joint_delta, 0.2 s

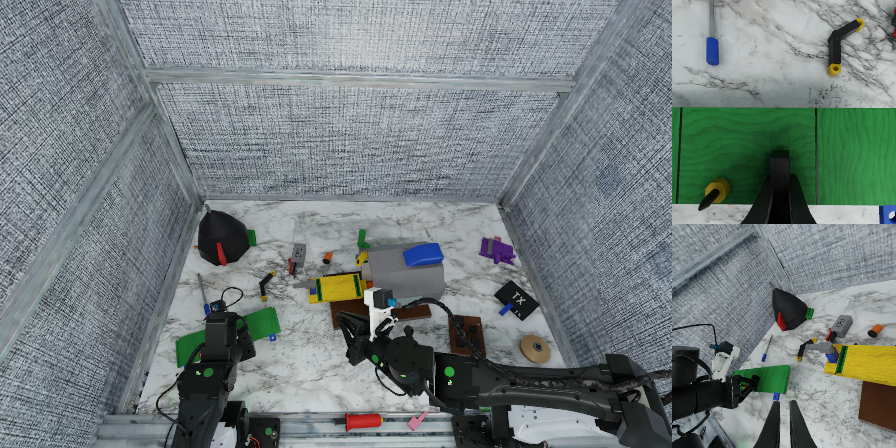R joints 77 74 46 13 33 39, 180 64 253, 71 67 -23, 51 -71 -49, 8. L joints 1 35 22 -41 -5 -18, 198 320 82, 59 10 -80, 30 -95 11, 12. Camera -92 98 900, 63 -3 -78, -1 -100 3

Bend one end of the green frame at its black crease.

R450575629362421356492 L423462509500503523488
